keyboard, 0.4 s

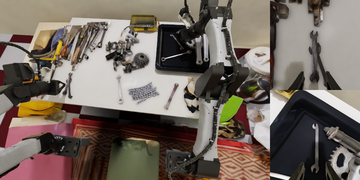R 223 549 483, -23 87 43, 89 1 45, 38. L -415 558 228, 7 87 48, 99 -1 -12, 39. Camera 618, -6 94 32, 100 6 0

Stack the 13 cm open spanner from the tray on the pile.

R> a1 f1 x1 L> x1
